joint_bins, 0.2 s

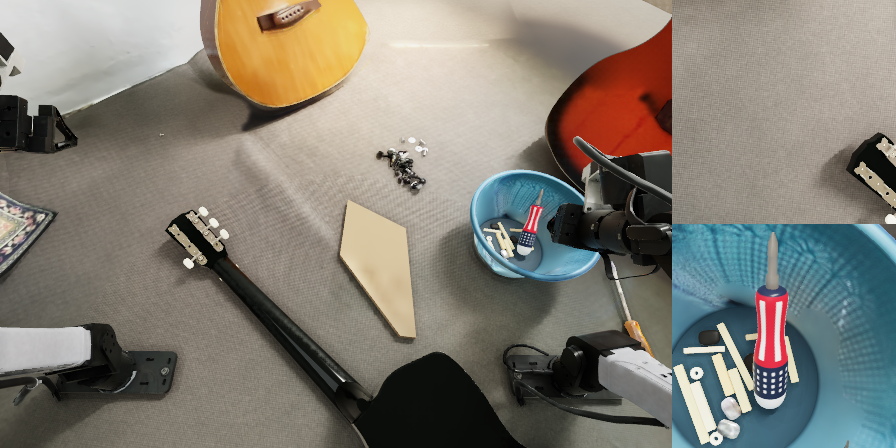R joints 9 52 44 -53 11 19, 227 -394 150, 52 -11 -85, -21 -98 0, 40. L joints 12 77 99 -84 6 12, 277 446 313, 48 1 -88, -1 -100 -2, 92. Camera -84 5 707, 49 1 -87, 1 -100 0

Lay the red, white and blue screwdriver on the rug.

133 129 126 131 131 133 114 128 128 128 128 128 128 255
